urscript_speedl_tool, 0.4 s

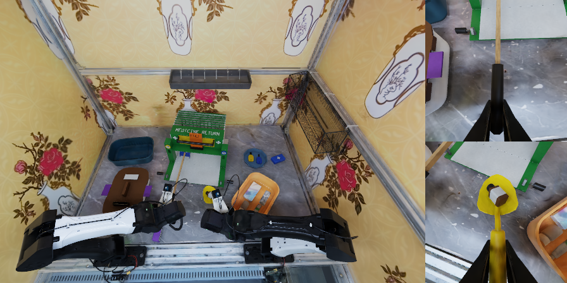R 27 793 268, -22 79 57, 94 1 35, 23. L -183 802 293, 3 81 58, 99 6 -13, 18. Camera 895, 1 77 64, 100 -1 0

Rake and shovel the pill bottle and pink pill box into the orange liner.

speedl(in_tool([0.003, 0.112, -0.046, -0.43, 0.05, 0.71]), a=5) # right
rq_move(255) # right
speedl(in_tool([0.140, 0.018, 0.104, 0.05, -0.01, -0.08]), a=5) # left
rq_move(255) # left
